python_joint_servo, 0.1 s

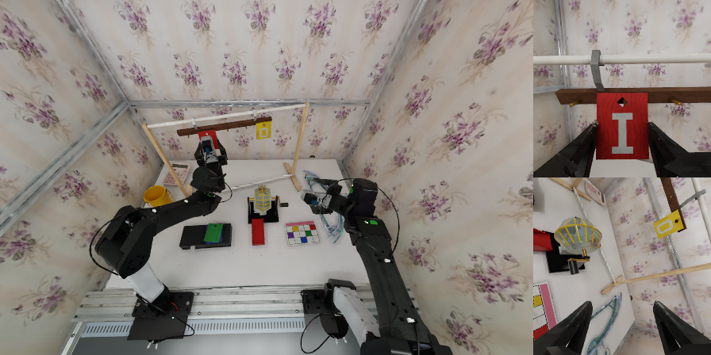R joints -8 57 49 -20 -39 -78, 317 -239 275, 76 54 -37, 55 -24 80, 78. L joints -31 104 66 64 -43 19, 480 150 361, 91 25 32, 27 -96 0, 63. Camera -56 -60 791, 64 -2 -77, -2 -100 1
right.servo_j([-0.133, 0.998, 0.848, -0.348, -0.688, -1.353])
right.gripper.move(0.078)
left.servo_j([-0.546, 1.820, 1.149, 1.123, -0.748, 0.327])
left.gripper.move(0.063)

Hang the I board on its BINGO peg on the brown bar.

right.gripper.move(0.080)
left.servo_j([-0.544, 1.826, 1.151, 1.105, -0.741, 0.315])
left.gripper.move(0.052)
